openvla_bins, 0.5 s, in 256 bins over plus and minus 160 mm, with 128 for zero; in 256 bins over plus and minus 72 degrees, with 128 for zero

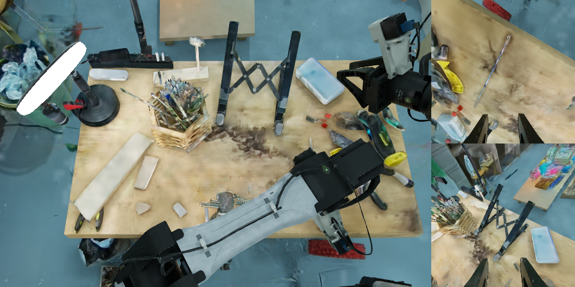R 243 -130 654, -60 -39 70, 78 -49 40, 36. L 189 104 726, 17 19 97, -87 49 6, 34. Camera 816, 0 -37 -93

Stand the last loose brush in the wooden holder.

128 128 128 128 128 128 100 149 148 152 133 124 159 93
